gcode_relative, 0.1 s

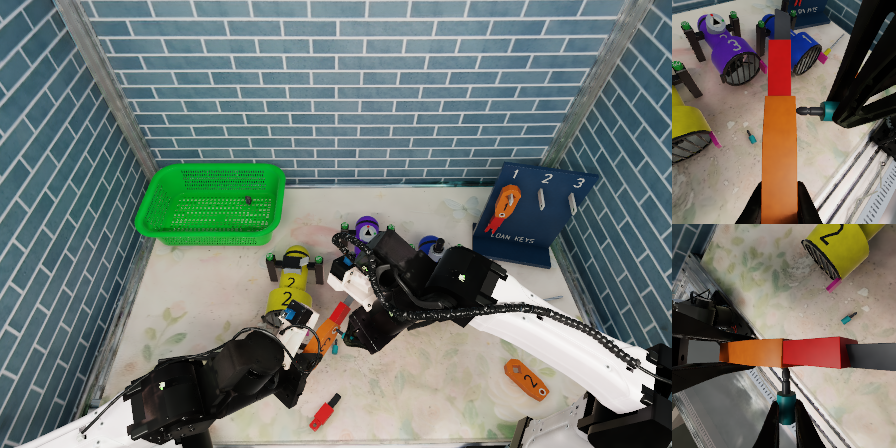R 155 17 261, 0 53 -85, 65 -64 -41, 12. L 137 86 231, 50 -61 -62, -66 -73 18, 18. Camera -106 45 886, 63 0 -78, -1 -100 0

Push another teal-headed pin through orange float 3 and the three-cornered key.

T1 G91 G1 X0.4 Y0.3 Z-0.5 A0.0 B0.0 C0.0 S0.0
T2 G91 G1 X0.0 Y0.0 Z0.0 A0.0 B0.0 C0.0 S0.0
